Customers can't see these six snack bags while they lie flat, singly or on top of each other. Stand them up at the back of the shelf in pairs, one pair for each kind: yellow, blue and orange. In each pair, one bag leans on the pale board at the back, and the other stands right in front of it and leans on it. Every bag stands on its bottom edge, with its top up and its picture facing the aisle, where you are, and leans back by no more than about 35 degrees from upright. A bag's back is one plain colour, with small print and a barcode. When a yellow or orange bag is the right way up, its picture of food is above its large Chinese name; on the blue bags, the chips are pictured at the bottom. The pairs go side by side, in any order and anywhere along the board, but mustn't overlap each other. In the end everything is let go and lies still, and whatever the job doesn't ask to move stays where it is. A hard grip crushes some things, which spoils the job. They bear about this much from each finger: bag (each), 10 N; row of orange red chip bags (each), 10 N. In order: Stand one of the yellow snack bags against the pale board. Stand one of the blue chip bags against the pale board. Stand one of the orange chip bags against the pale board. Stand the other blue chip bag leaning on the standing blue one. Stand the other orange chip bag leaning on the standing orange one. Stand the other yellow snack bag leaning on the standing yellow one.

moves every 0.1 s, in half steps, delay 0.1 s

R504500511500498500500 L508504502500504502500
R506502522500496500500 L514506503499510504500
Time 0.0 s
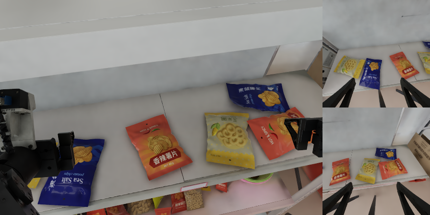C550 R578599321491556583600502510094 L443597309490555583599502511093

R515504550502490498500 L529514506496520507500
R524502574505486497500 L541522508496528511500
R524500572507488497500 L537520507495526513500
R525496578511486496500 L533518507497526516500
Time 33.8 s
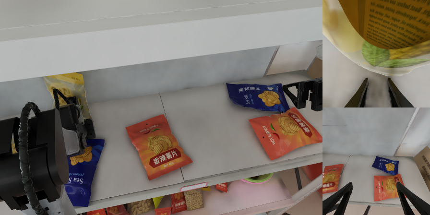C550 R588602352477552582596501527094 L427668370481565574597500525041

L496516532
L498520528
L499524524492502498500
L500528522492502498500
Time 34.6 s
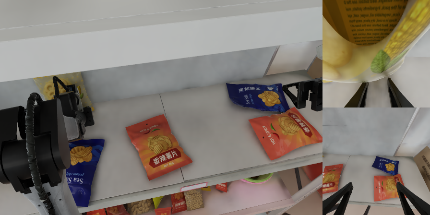C550 R588602352477552582596501527094 L424667381481562576597500525041

L508530491490502498500
L513518466490502498500
L520506439490502498500
L524478421490502498500
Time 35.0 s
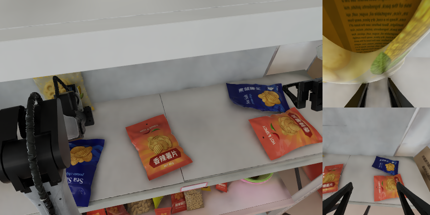C550 R588602352477552582596501527094 L425667380481563575597500525041

L522440421494502499500
L517402436
L516392438494502499500
L519398434486502497500
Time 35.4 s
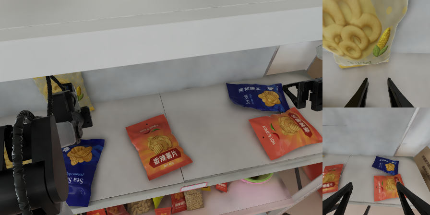C550 R588602352477552582596501527094 L428650370481560578597500524041

L517404434482502497500
L514446450482502497500
L510490461482502497500
L506532469480502496500
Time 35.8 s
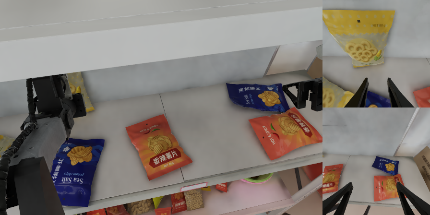C550 R588602352477552582596501527094 L429633366480558579597500524041

L505540476480502496500
L503530482486502497500
L503524486488502498500
L500520490492500498500
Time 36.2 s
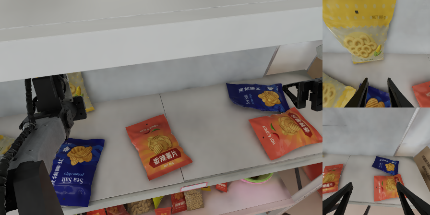C550 R588602352477552582596501527094 L430635363481563575597500524041

L499514494
L498510498
L498508498
L498506498
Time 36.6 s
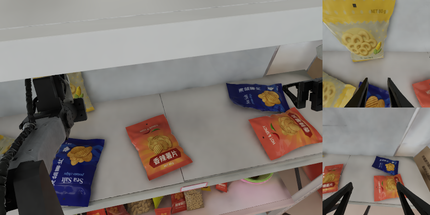C550 R588602352477552582596501527094 L430637362482565574597500523041

L498504498
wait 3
R497512505496500497500 L504496491498504500500
R495524513493500493500 L505488483498510500500
R490548529487502485494 L516470460498520500500
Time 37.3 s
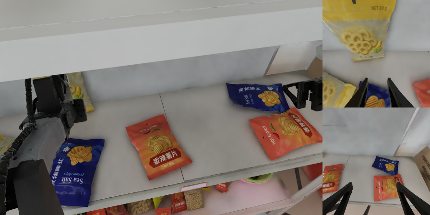C550 R587602352477553582596500527094 L430638361483567573597500523041

R491570543480504478494 L526448442500528498500
R500568543482506478500 L529442445502528498500
R508562542483508474495 L536442440502532498500
R510552543485510471495 L539450436498536498500
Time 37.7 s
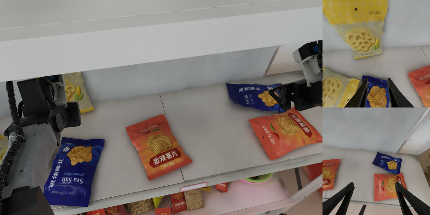C550 R584612357481563575595494529086 L432631354491566575599500513041

R507550546486508467500 L540446430499538496500
R505546548484508466495 L543436429505538497500
R511538549487510465495 L547426430509538498500
R510526551489510463500 L548426432511536496500
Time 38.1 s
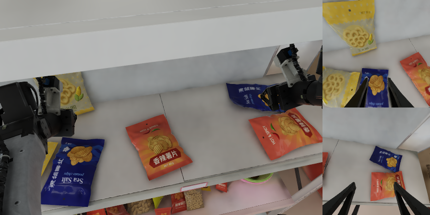C550 R582620362489572568594486530080 L434626344501567574600499500041

R510516553491510462495 L550426430513534496500
R510512555493510462495 L551428429515532497500
R510512553493508464500 L551430429517530497500
R510514553491508464495 L551426429519528496500
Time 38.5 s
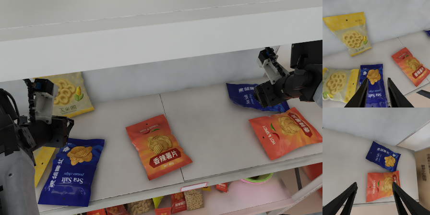C550 R580626370504579561591472531075 L438616332511562577599498487041

R510516553491508462495 L553426429521524496500
R506518550489508461500 L555428429523522496500
R504528554486508458495 L549446450517520497500
R502534560485510454495 L540462471513516496500
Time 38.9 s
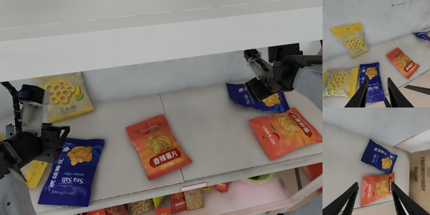C550 R579630378517580557585459532068 L442607321515555582598500482041

R500544563483510450494 L533476490507514495500
R500552561482510447500 L524480494507510497500
R508536540486508458500 L517482497504508499500
R510536541488508459495 L515480497506506499500
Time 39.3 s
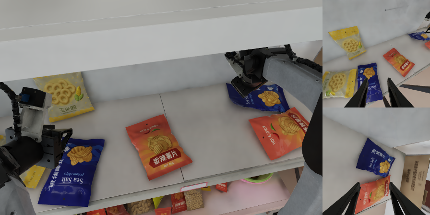C550 R576638388533580551577446535062 L444606320518554582598500478041

R511532539487508461495 L513482498504504499500
R505534546489508461500 L508488500
R499542536489506465500 L504494501
R504538523488504469500
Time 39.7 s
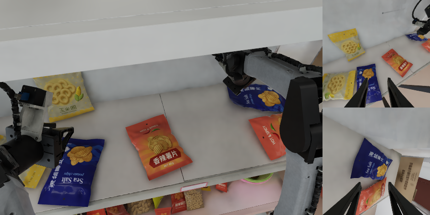C550 R575644395546576546568436536058 L446604320520552583597500476041

R506526520491504474500
R509518518493504476500
R507516514494504480500
R504518511493504482500
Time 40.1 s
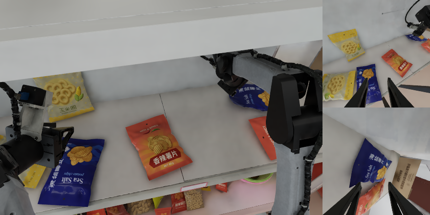C550 R575648399553573543562432538058 L446604320521552583597499476041

R505520507493502482500
R502520509493502484500
R502520509493502484500
R502516509495502485500
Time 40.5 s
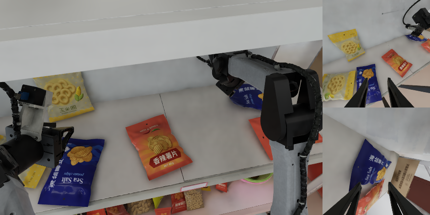C550 R574651401557571542559429538058 L446604320521552583597499476041

R504512503494502487500
R504510499494502489500
R504506499494502491500
R504508499496502491500
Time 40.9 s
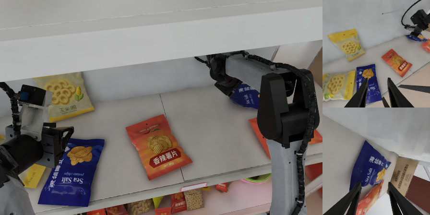C550 R574651402558570542558428539058 L446604320521552583597499476041

R505510497496502491500
R505512495495502493500
R503508496495500495500
hold
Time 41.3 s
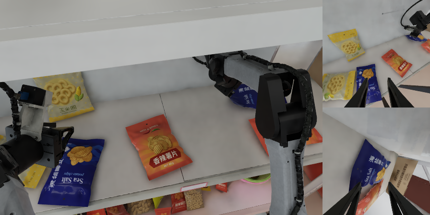C550 R575652402561569540556427540058 L446604320521552583597499476041

hold
R500496502
hold
hold
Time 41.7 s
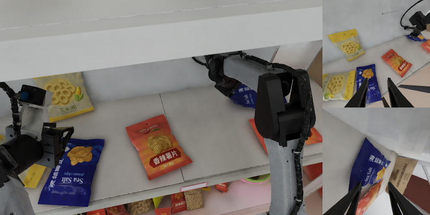C550 R575652401562568539555427540058 L446604320521552583597499476041

hold
R498502502505500497500
R494506501507498493500
R487520504514496482500
R481532502520494473500
R478534506527496467500
R477530514534498462500
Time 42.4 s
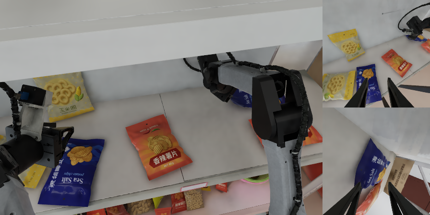C550 R572657400566561543547421540058 L446604320521552583597499476041

R482528517535502466500
R491530515532504474500
R500518510524506482500
R505512507520506490500
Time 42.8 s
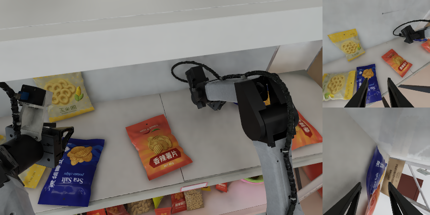C550 R568664402573545551532411532058 L446604320520552583597499476041

R505510505515506495500
R504516501511504496500
R505520497507502497500
R503522495
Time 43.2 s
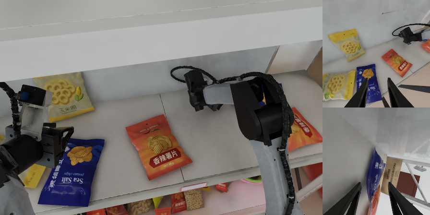C550 R569664403576539553530408525058 L446604320520552583597499476041

R503524495
R503526495
R503530495
R504530493
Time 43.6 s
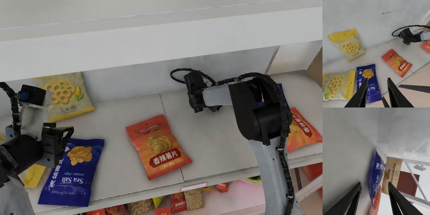C550 R569665404576537553529407523058 L446604320520552583597499476041

R504530493
R504530491
R504530491
R504530491
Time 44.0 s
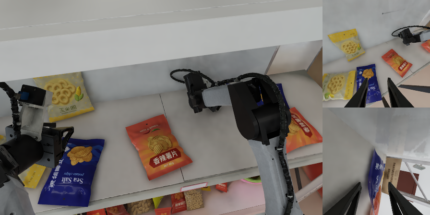C550 R569665404577536553529407521058 L446604320520552583597499476041

R504530491
R504528491494498501500
R502528490492498500500
R502528492489498502500
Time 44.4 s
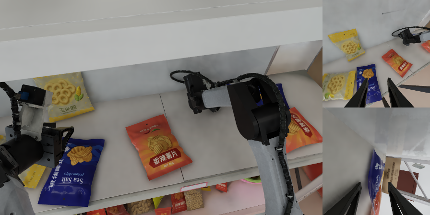C550 R569665404577534554529406519057 L446604320520552583597499476041

R502526492490498500500
R502526490490498500500
R500526492490498500500
R500524492490498500500
R500524492490498500500
R500524492489498502500
R500524492491498502500
R500524492491498502500
R500524492491498502500
R499524494491498502500
R500524492491498502500
R500524492491498502500
R505522493491498502500
R512518492491498502500
R516520491489498502500
R520520492489498502500
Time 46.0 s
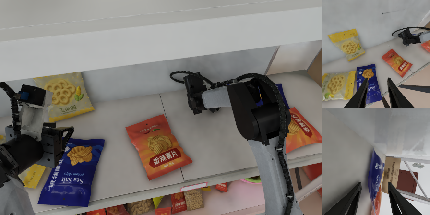C550 R569665404577533554528406517057 L446604320520552583597499476041

R533520490489498502500
R547520491489498502500
R561520490487498502500
R573522490485498501500
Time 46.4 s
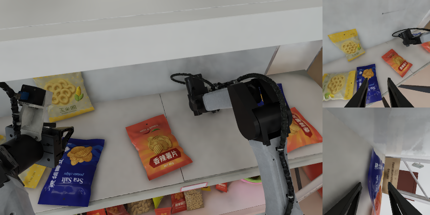C550 R570665404577532556528405516056 L446604320520552583597499476041

R563510492485500501500
R544500492485500501500
R528490491485500501484
R522478490487500502484
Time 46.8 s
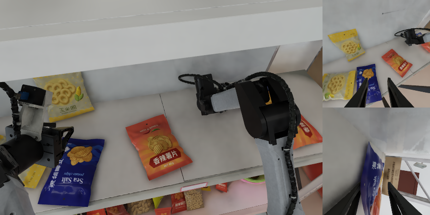C550 R576666404576535555529406519049 L446604320520552583597499476041

R524466491490500500467
R522452494496502499476
R521442498502504498487
R518432503507506497500
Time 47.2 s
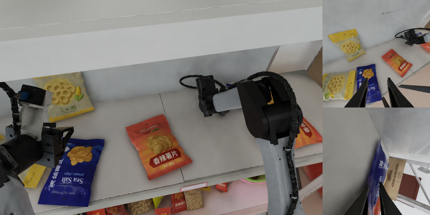C550 R577669402574540554529408527021 L446604320520552583597499476041

R518430503509506498500
R517430505509506498500
R517430505511506498506
R515430507513506498500
